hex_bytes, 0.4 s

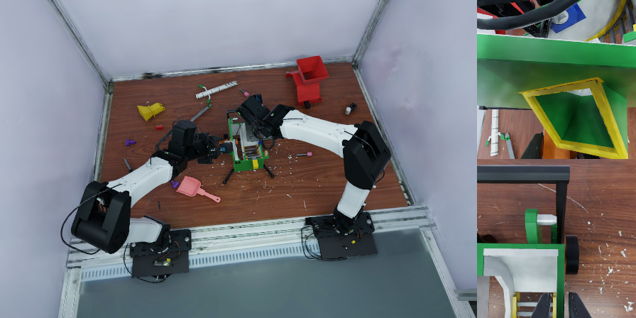R 53 815 530, -7 87 50, 99 0 13, 13. L -79 813 480, 62 57 54, 11 62 -78, 24. Camera 936, -2 89 46, 100 2 0

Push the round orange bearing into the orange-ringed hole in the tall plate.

800800800800800800FFF8637FF8337FD832809FFF
